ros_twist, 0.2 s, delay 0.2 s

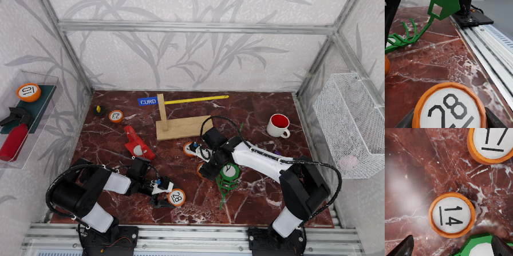R 258 -60 76, 16 26 -95, 86 -51 0, 87. L 141 75 46, -20 -91 -36, -98 21 0, 68. Camera -146 6 945, 57 0 -82, 2 -100 1

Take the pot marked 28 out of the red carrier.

right_twist: {linear: {x: 0.000, y: 0.000, z: 0.000}, angular: {x: 0.00, y: 0.00, z: 0.00}}
right_gripper: {position: 0.088}
left_twist: {linear: {x: -0.006, y: -0.010, z: -0.027}, angular: {x: 0.01, y: 0.00, z: -0.03}}
left_gripper: {position: 0.057}
